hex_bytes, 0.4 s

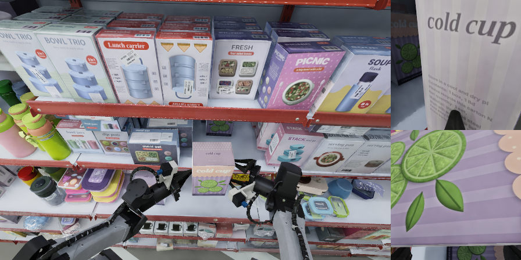R 135 565 346, -80 16 57, 1 -96 27, 88. L -13 564 340, 82 -7 56, 56 -2 -83, 0. Camera 1005, 1 72 70, 100 -2 0

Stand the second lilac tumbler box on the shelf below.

8015C08C57F08A57AB0D56147AE73783773A700FEA
